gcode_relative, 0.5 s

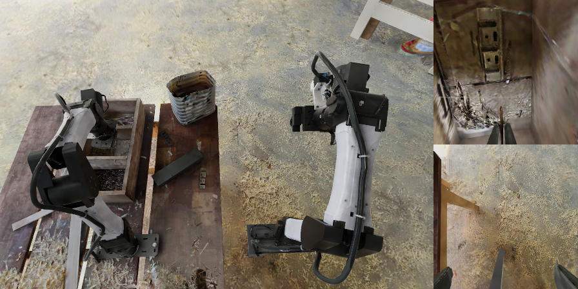R 279 -308 301, 48 0 -88, -2 -100 -1, 92. L 355 345 80, 13 8 -99, 99 -10 12, 3. Camera -90 -29 866, 47 -2 -88, -4 -100 0

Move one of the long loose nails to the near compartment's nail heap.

T2 G91 G1 X-22.5 Y-2.4 Z58.7 A7.2 B4.4 C-4.8 S0.0
